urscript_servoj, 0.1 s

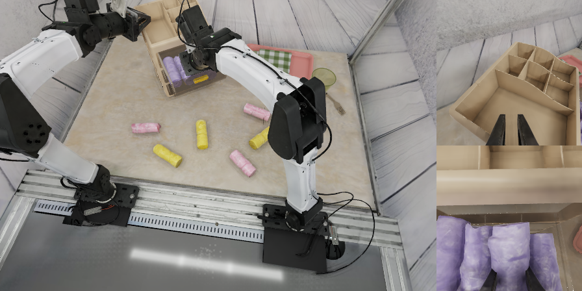R joints 45 120 112 -41 9 9, 415 72 200, 56 36 -75, 54 -84 0, 26. L joints 0 92 76 -8 26 12, 484 228 292, 82 -45 -35, -49 -87 -2, 13. Camera -102 -77 708, 42 6 -91, 14 -99 0
servoj([0.7862, 2.0944, 1.9610, -0.7212, 0.1486, 0.1538]) # right
rq_move(183) # right
servoj([0.0005, 1.6064, 1.3269, -0.1314, 0.4621, 0.2103]) # left
rq_move(220) # left

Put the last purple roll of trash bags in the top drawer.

servoj([0.7780, 2.0753, 1.9318, -0.6960, 0.1373, 0.1410]) # right
rq_move(146) # right
servoj([0.0015, 1.6228, 1.3108, -0.1585, 0.4355, 0.2072]) # left
rq_move(222) # left
